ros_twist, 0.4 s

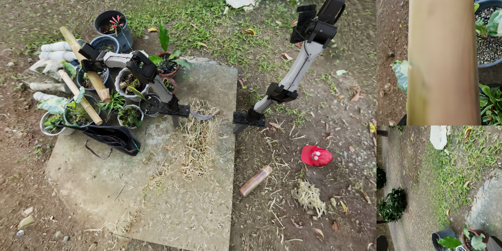R 328 -293 953, 82 10 -56, -53 -22 -82, 94. L 123 781 670, 6 76 -65, 53 -58 -62, 55. Camera -410 110 1578, 28 3 -96, 13 -99 1

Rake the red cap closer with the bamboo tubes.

right_twist: {linear: {x: 0.000, y: 0.000, z: 0.000}, angular: {x: 0.00, y: 0.00, z: 0.00}}
right_gripper: {position: 0.094}
left_twist: {linear: {x: 0.022, y: -0.051, z: 0.079}, angular: {x: 0.00, y: -0.01, z: -0.03}}
left_gripper: {position: 0.015}
